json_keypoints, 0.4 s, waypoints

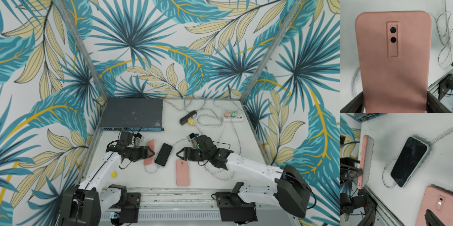R 204 -22 130, 25 72 -64, 19 -69 -70, 63. L 215 173 102, 22 -61 -76, -4 -78 62, 74. Camera -106 59 897, 62 -2 -78, -1 -100 1
{"right": {"points": [173.8, -108.9, 206.7, 196.2, 6.5, 158.9, 212.1, -50.4, 100.8]}, "left": {"points": [188.3, 246.2, 193.4, 213.0, 135.8, 131.5, 216.6, 209.7, 73.0]}}

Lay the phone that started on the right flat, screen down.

{"right": {"points": [134.4, -77.4, 204.0, 173.2, 5.7, 118.7, 185.0, -59.1, 90.9]}, "left": {"points": [149.4, 257.9, 184.1, 174.8, 185.2, 83.9, 175.7, 261.1, 60.5]}}
